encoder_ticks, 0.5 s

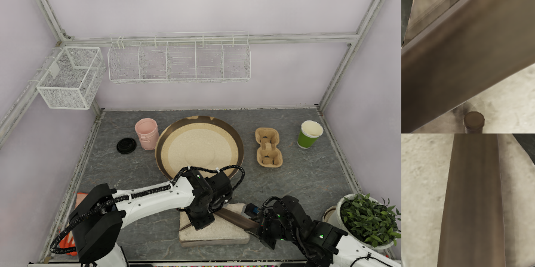R joints 45 38 15 -22 -14 -13, 133 -111 81, 31 66 -69, 90 -43 -1, 31. L joints -59 95 68 -62 -1 4, 155 57 88, 1 1 -100, -89 -46 -1, 9. Camera -115 37 877, 63 1 -78, -1 -100 -2
2566,2485,2221,1802,1893,1895,31,1382,3132,2817,1345,2035,2099,9

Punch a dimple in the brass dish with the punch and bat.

2569,2481,2229,1794,1902,1898,0,1408,2991,2862,1285,2048,2113,0
